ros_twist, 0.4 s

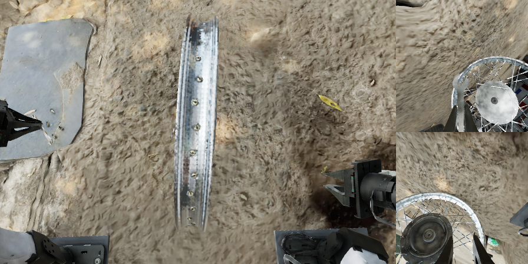R 152 -288 286, 31 37 -88, -93 -7 -36, 22. L 312 379 237, 24 -64 -73, 66 -44 60, 7. Camera 60 -1 870, 33 -2 -94, -3 -100 1

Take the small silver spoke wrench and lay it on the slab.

right_twist: {linear: {x: -0.030, y: -0.114, z: -0.072}, angular: {x: -0.26, y: 0.45, z: -0.43}}
right_gripper: {position: 0.023}
left_twist: {linear: {x: 0.031, y: 0.088, z: -0.114}, angular: {x: 0.16, y: 0.20, z: 0.04}}
left_gripper: {position: 0.000}
